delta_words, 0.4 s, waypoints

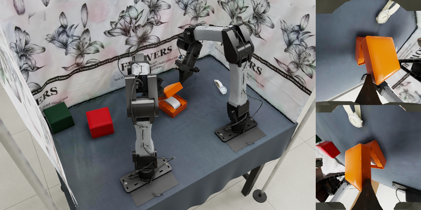R 107 839 954, -35 80 -48, 88 46 13, 0. L 20 840 868, 52 80 29, 43 -54 72, 0. Camera 962, 0 72 69, 100 0 0

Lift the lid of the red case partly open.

R right 18 up 17 away 28 tipleft 1 L left 17 up 22 near 17 tipaway 3 cw 2 tipright 4
